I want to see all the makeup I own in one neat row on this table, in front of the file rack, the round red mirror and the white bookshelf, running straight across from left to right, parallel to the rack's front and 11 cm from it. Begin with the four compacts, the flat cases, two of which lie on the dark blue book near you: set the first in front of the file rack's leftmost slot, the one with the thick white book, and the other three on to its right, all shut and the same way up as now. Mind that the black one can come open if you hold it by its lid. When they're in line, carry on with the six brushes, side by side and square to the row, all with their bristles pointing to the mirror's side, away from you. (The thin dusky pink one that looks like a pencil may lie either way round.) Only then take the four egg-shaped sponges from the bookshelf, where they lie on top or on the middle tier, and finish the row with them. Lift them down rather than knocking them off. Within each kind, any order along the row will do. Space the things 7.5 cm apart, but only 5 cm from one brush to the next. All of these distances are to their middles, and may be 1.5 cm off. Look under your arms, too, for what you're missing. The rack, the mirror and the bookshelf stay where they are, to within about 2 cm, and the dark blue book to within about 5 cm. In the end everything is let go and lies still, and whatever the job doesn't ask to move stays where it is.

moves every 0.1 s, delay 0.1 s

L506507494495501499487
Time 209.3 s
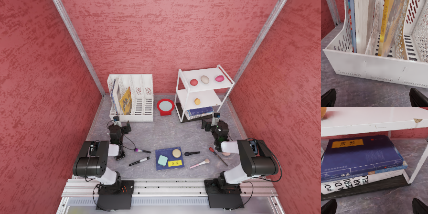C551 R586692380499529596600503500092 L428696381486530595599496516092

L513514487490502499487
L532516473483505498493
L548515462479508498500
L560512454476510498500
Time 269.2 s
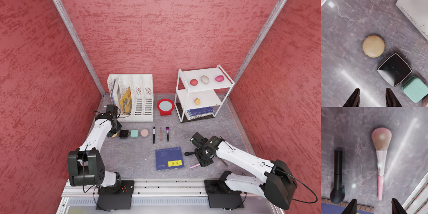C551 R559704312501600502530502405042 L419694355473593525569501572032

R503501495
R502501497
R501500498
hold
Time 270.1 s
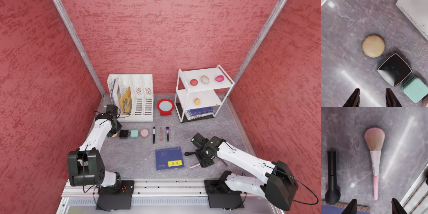C551 R560705310501600500530499404042 L419694355473593525569501572032

R497536506503500502500
R497536507503500502500
R496526507503500502500
R497518506502500501500
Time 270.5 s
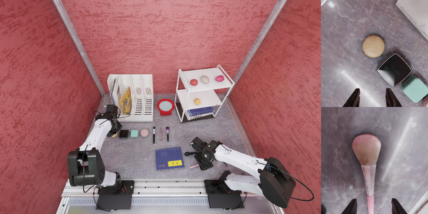C551 R562715308502600498530498404042 L419694355473593525569501572032

R496509507
R497505506
R498503505
R499503504
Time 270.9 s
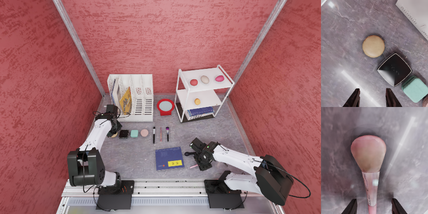C551 R561717309501600499530499404042 L419694355473593525569501572032

R499503503
R499503503
R500502502
R500502502
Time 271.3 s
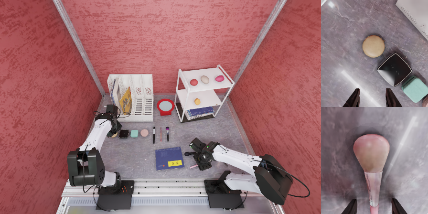C551 R561718310501600500530499404042 L419694355473593525569501572032

R501501501
hold
hold
hold
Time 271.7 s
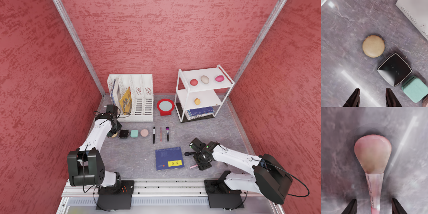C551 R561718310501600500529500404042 L419694355473593525569501572032

hold
R501499500500500500460
R501499500500500500460
R500499501501500500481
R500499501501500500491
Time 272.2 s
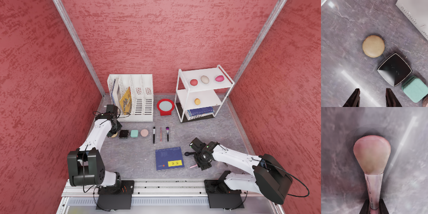C551 R561718310501600500529499404010 L419694355473593525569501572032

R503491497499499498491
R505483494497498497491
R497465504498489498491
R488449517500481500491
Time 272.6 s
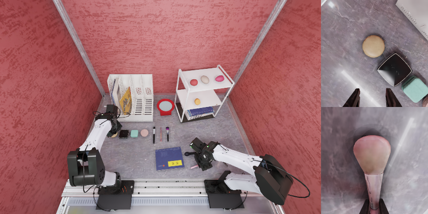C551 R562716309502600498531497405010 L419694355473593525569501572032

R471456542502466501491
R462472558501454500491
R458491565498446497491
R456497567498442497491
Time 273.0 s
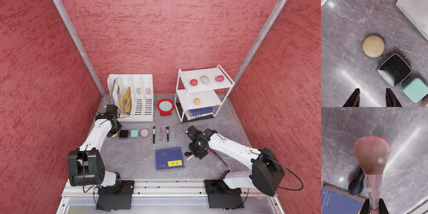C551 R549704326502600500563499422010 L419694355473593525569501572032

R453494569499441500491
R453494569499441500491
R454502568500446500491
R456509565501450500491
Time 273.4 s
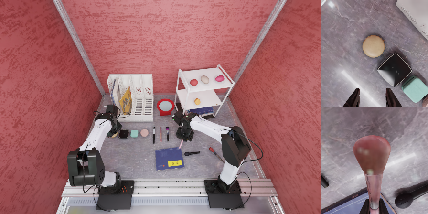C551 R534703348501600502592500461010 L419694355473593525569501572032

R469525545501464500491
R481537528501478500491
R495536509499489499491
R498529504499495499491
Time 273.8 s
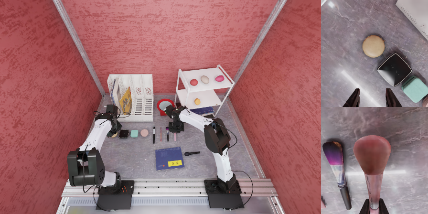C551 R525712362500600502600500495010 L419694355473593525569501572032

R499518503
R498511503
R497507503
R498507502
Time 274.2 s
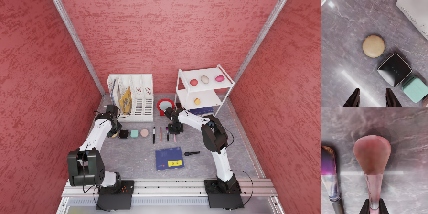C551 R525715362501600502600499497010 L419694355473593525569501572032

R498507502
R498506501
R499506501
R499504501
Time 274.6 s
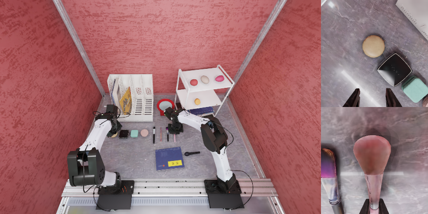C551 R525716362501600502600499497010 L419694355473593525569501572032

hold
hold
hold
hold
R500499500499500501523
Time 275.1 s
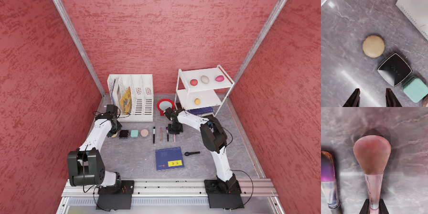C551 R524717362501600502600499497010 L419694355473593525569501572032

R500499500499500501523
R501492498499499500517
R502485495498498499500
R502466493500491500500
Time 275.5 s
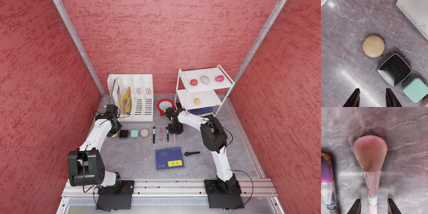C551 R525717362501600502600499497032 L419694355473593525569501572032

R503448494503483501500
R510447486509465504510
R517448478515450506510
R525461468516441507506
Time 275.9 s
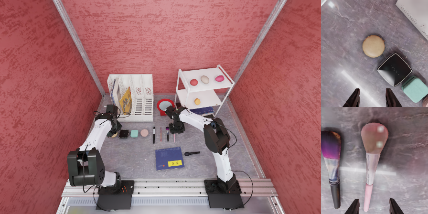C551 R528709359501600502599499516039 L419694355473593525569501572032

R525474468516438508500
R522485471514439510500
R521489471512439511500
R518488471511441513500
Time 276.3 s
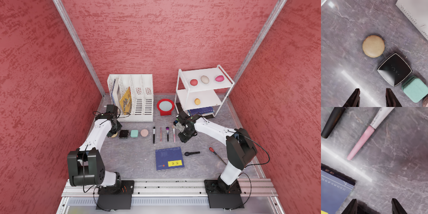C551 R540704344492599509575500567042 L419694355473593525569501572032

R516487470510442515500
R515488470508444515500
R515490469507446515500
R513493471505452514500
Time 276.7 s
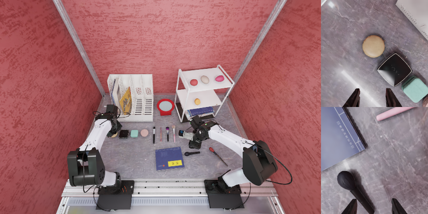C551 R550703335478597506532501595042 L419694355473593525569501572032

R511496472503458513500
R506499477501469510500
R503501482500479508500
R498499486500488506500
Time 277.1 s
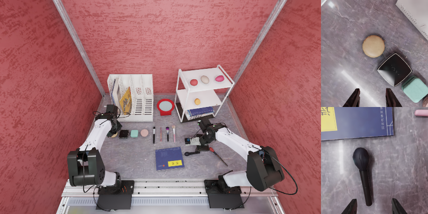C551 R556704330470595499497500600042 L419694355473593525569501572032

R497496490500493505500
R495494492500496505500
R495493493500498505500
R495494493500499505500
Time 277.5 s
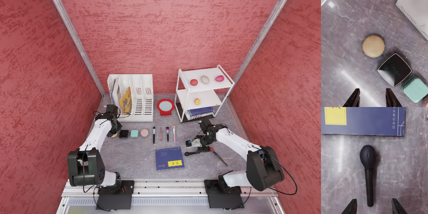C551 R557705328469595497490500599042 L419694355473593525569501572032

R496494493500499504500
R496494495500499504500
R497496497
R498499497
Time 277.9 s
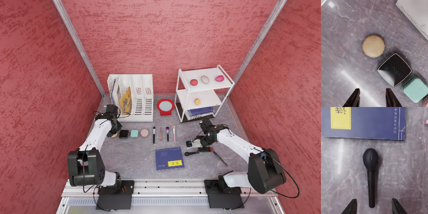C551 R556704327466594497489499599042 L419694355473593525569501572032

R500500498
hold
hold
hold
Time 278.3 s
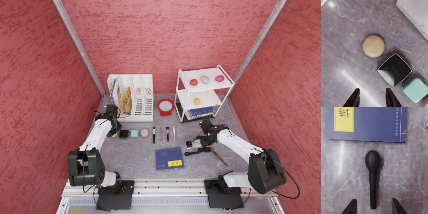C551 R556704327464593496489500599042 L419694355473593525569501572032

hold
R499513504502501500500
R497526508503501500500
R496534507
R494536507502501500500
R494528506501501500500
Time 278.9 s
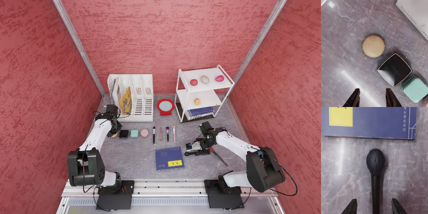C551 R556711325465593496489500599042 L419694355473593525569501572032

R495520505501500499500
R495511506
R496507504
R497505503
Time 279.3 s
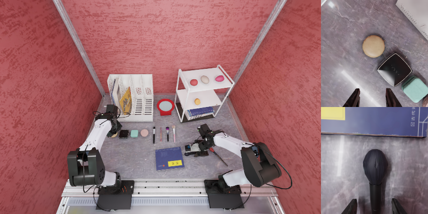C551 R556716326464593496489500599042 L419694355473593525569501572032

R498505502
R498505502
R499505502
R499504501
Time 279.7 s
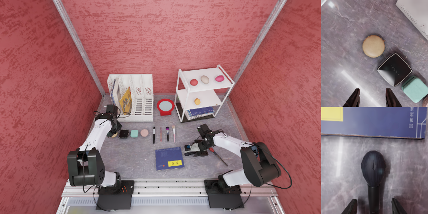C551 R555716326464593496489500599042 L419694355473593525569501572032

R500503502
R501501502
R502501501
hold
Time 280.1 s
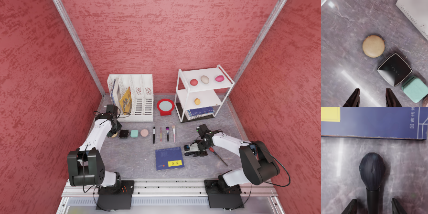C551 R555717326465594496489500599042 L419694355473593525569501572032

hold
hold
hold
R500500500500500501460
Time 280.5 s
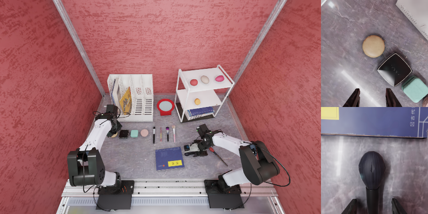C551 R555717326466594496489500599042 L419694355473593525569501572032

R500499500500500501460
R500499500500500501481
R499499500500500501488
R500492496498501500488
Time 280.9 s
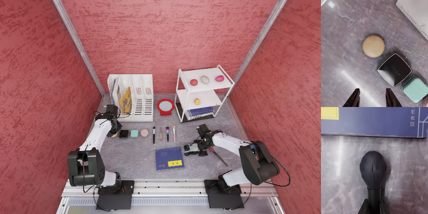C551 R555717326466594496489500599013 L419694355473593525569501572032

R502484493496503499488
R499468503497513499490
R494452515499524500490
R488455532502539501490
R485466538502550501490
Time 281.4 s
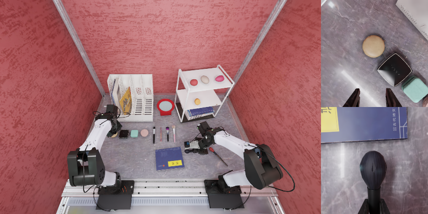C551 R554709329465594500502501600013 L419694355473593525569501572032

R486483538500557501490
R485489542501560501490
R485490548502563501490
R484491551503564501490
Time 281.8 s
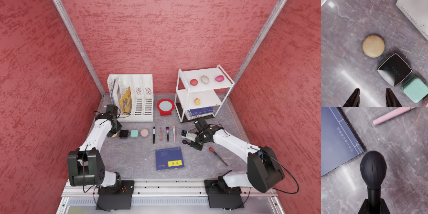C551 R549704337471594514549502587013 L419694355473593525569501572032

R485493552504566502490
R486493551505567502490
R483497553507565502490
R481501555508564503490
